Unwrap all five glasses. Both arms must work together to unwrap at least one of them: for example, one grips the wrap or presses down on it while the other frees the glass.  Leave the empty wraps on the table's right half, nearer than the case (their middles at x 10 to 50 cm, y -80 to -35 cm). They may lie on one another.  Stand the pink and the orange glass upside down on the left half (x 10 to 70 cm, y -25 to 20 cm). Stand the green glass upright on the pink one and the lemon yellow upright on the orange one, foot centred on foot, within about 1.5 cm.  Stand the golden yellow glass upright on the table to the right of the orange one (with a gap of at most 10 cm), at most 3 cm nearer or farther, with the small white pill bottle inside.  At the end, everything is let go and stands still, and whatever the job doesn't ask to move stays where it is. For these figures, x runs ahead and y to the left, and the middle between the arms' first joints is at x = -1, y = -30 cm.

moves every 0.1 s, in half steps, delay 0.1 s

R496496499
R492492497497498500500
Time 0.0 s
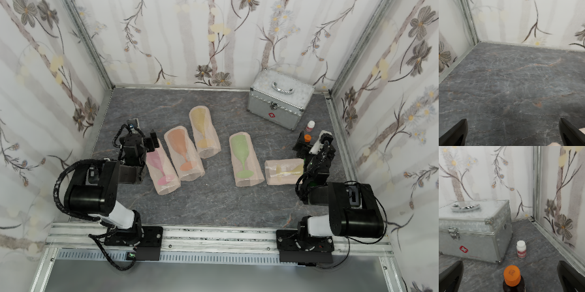C558 R596696384526503596596510474094 L426712398485536592599498517095

R484480495493496500500 L500494497497502500500
R474468491491494498500 L499486494
R466462492487492498500 L500466487493506502500
R466472492480494497500 L498446483490510503500
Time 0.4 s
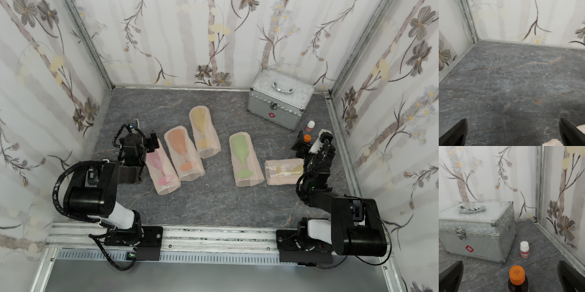C558 R594693383524504597596510476094 L426712397485537592599498516095

R467484490472494497500 L496432479488512503500
R467490487468494496500 L497434478482514504500
R464488485466494495500 L500446470475516503500
R459482481465492493500 L501456466469518504500
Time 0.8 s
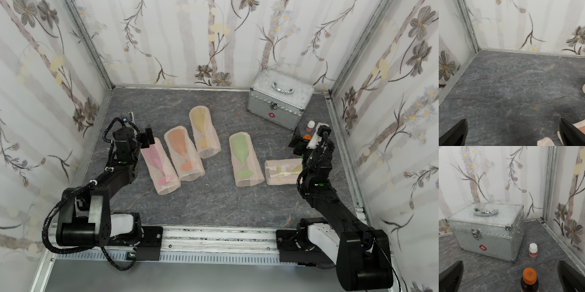C558 R586684382518509598598509482094 L425698395489538592599499512095

R451480478462490494500 L501460458466520505500
R448482473458488493500 L502462454464524505500
R440494467452486491500 L505468451461526505500
R436504462446484492500 L506476449458528506500
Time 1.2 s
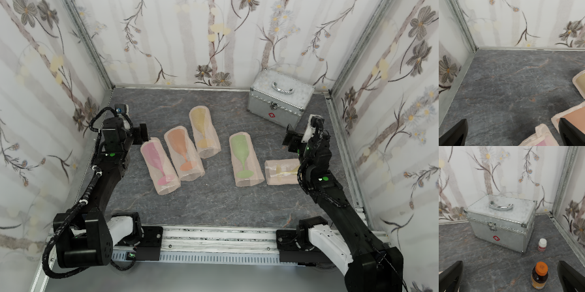C558 R578677380510521597599505488094 L424689391495546589600502505095

R433510459444484491500 L508478443458532506500
R436514459442484491500 L509478439456534505500
R440514457443484489500 L510474434454536505500
R445512456444484491500 L511474433454538505500
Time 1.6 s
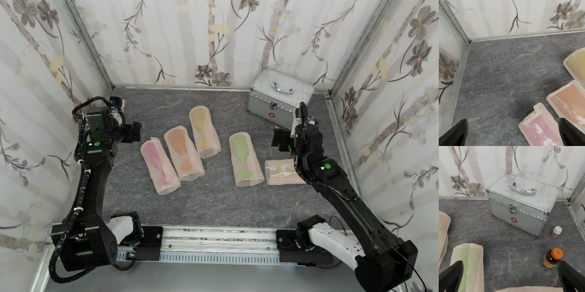C558 R563673376498545589600500503094 L423680385504561579599505491095

R444508455449484491500 L512478431452540504500
R447508457450484493500 L513484430455536503500
R457508460459488494500 L514492438462532501500
R468508463465490496500 L516494442467528500500
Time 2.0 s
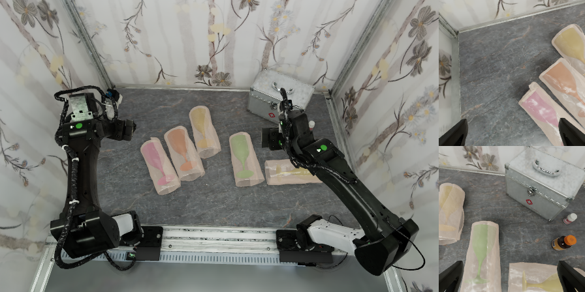C558 R552671372492565576599498513094 L422673379512575565597506475095

R472506464471490495500 L513494450470522500500
R472500471474492498500 L511490456476520499500
R475498476478492499500 L509488462480516497500
R480500480481494498500 L508490466482514497500
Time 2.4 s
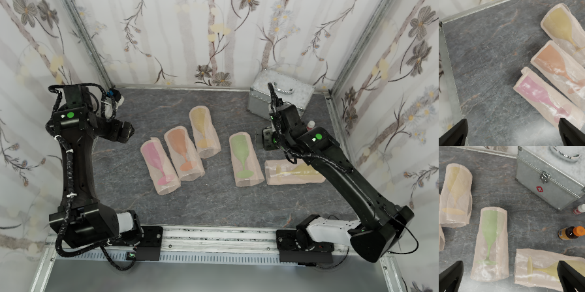C558 R548671369490574567598497518094 L423671374517582555594504466095

R486500482486496499500 L508492473487510498500
R485498484488496499500 L508492476487510498500
R484496485488494499500 L507490478490510497500
R482492487487494500500 L506488479490510497500
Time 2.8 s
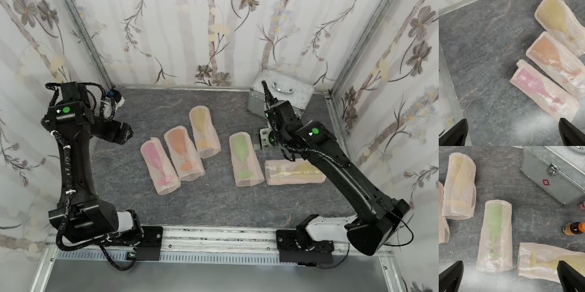C558 R545671367489579561598498521094 L423670371519585548592502461095

R486494489490496500500 L506490479490508497500
R491496488493498500500 L506492482492506497500
R496498489 L506496485495504496500
R497496490 L507496488
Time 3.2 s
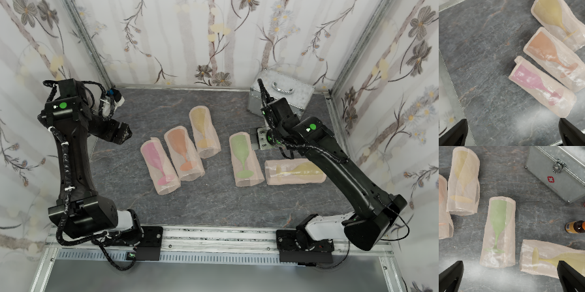C558 R543671366488581557597498523094 L423669370520587544591501458095

R496496495 L504496491
R496496495 L506496492
R497496498 L505494494
L505494496
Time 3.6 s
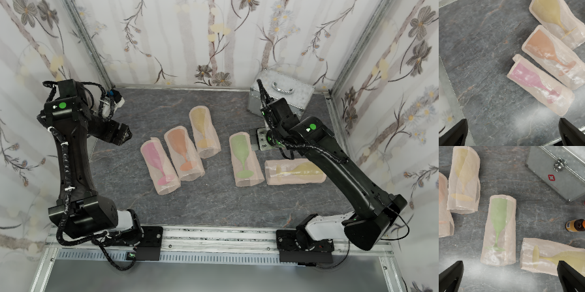C558 R543671366488582556597499523094 L423669369521588543590500457095

L501496498
hold
hold
hold
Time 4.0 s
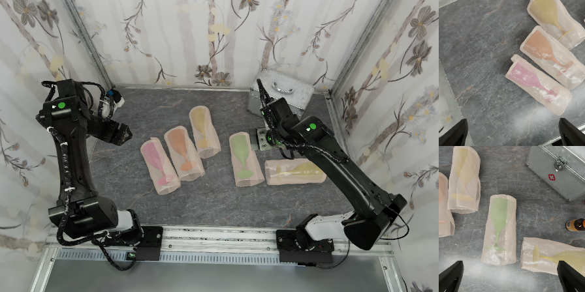C558 R542671366488582556597499523094 L423668368522588543590499457095

hold
R507504500499504502500
R513508500498510503500
R528520499492524507500
R541532496488536509500
R555544494486546509500
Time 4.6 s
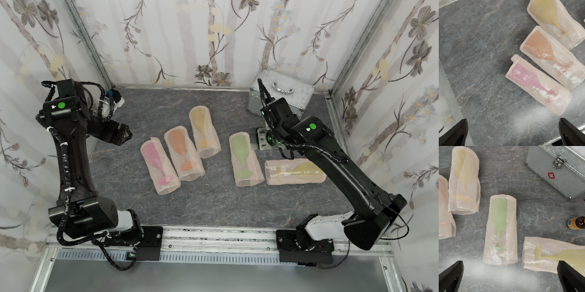C558 R543671366488582556598501518094 L423668368522588543590499457095

R562546491483552510500
R564544491484554511500
R566540490484556511500
R565544487484556511500
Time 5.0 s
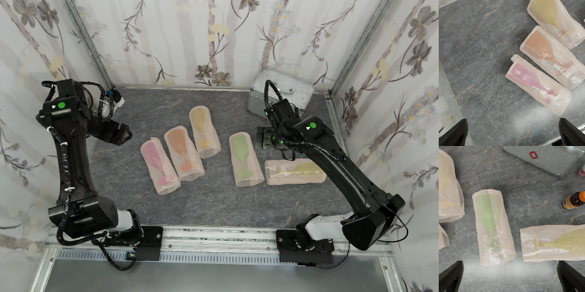C558 R549677366496586551600506498094 L423668368522588543590499457095

R564544485484556511500
R564546485484556511500
R562544484484556511500
R559546485484554511500
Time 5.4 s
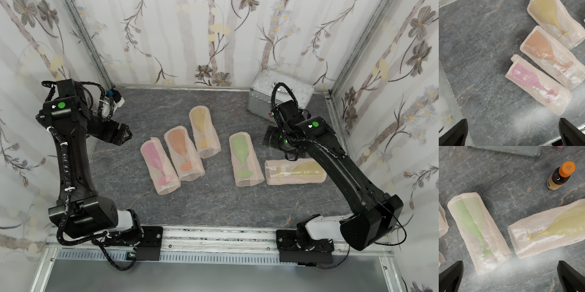C558 R559683365505590543594511467094 L423668368522588543590499457095

R559548485482554511500
R558550483482554511500
R558552483479554512500
R556554482479552512500
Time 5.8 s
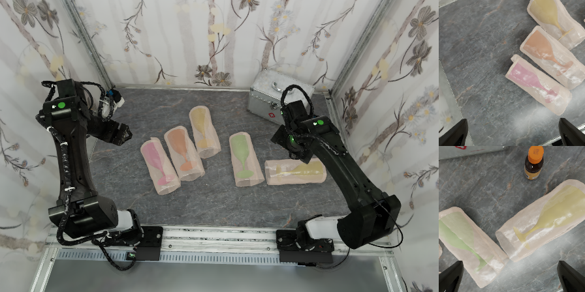C558 R568688365510593536580514442094 L423668368522588543590499457095

R556554479477552510500
R554554478477552510500
R554554478479552512500
R553554477479552512500
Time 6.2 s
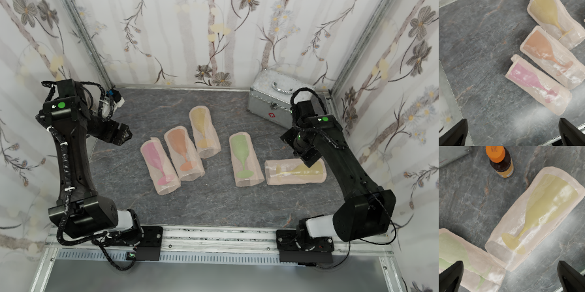C558 R576695364512596525561512422094 L423668368522588543590499457095

R553554477479552512500
R548550479479550512500
R546548479480546510500
R534540478483536510500
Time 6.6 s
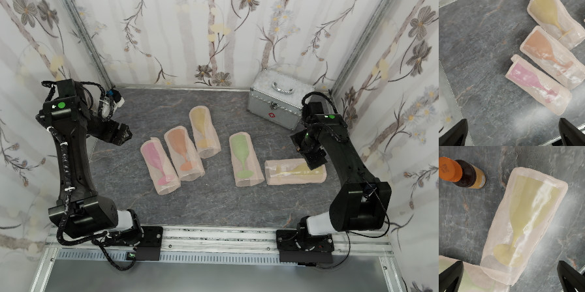C558 R584701364512598514538508408094 L423668368522588543590499457095

R527534478484530508500
R523530480487526508500
R523530480486524505500
R521528479486522505500
